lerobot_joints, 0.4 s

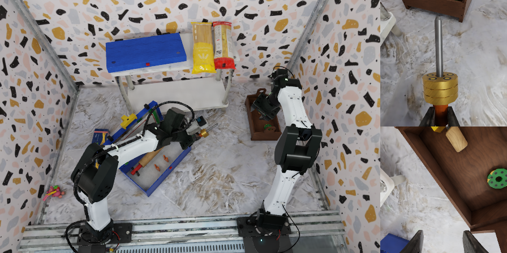R joints -10 118 108 -70 -14 33, 439 -338 136, 23 21 -95, -62 -72 -31, 47. L joints -40 110 75 -12 20 22, 350 -67 113, 28 -69 -67, -94 -34 -3, 15. Camera -121 -12 949, 53 -3 -85, -5 -100 0
{"right_j1.pos": -9.8, "right_j2.pos": 117.6, "right_j3.pos": 108.1, "right_j4.pos": -69.5, "right_j5.pos": -13.9, "right_j6.pos": 32.7, "right_grip.pos": 50, "left_j1.pos": -40.0, "left_j2.pos": 109.7, "left_j3.pos": 75.4, "left_j4.pos": -11.8, "left_j5.pos": 20.3, "left_j6.pos": 22.5, "left_grip.pos": 16}

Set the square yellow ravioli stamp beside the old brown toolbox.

{"right_j1.pos": -10.7, "right_j2.pos": 115.7, "right_j3.pos": 102.2, "right_j4.pos": -58.2, "right_j5.pos": -9.6, "right_j6.pos": 21.1, "right_grip.pos": 50, "left_j1.pos": -40.2, "left_j2.pos": 101.4, "left_j3.pos": 71.0, "left_j4.pos": -26.5, "left_j5.pos": 10.5, "left_j6.pos": 16.4, "left_grip.pos": 0}
